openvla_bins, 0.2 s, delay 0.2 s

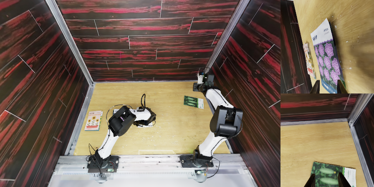R 458 -59 936, 13 -17 98, 99 4 -13, 35. L -94 195 923, -74 0 68, 49 69 53, 26. Camera 892, -2 -63 -78

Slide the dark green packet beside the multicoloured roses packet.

126 141 144 128 128 128 98 129 125 121 129 130 127 80
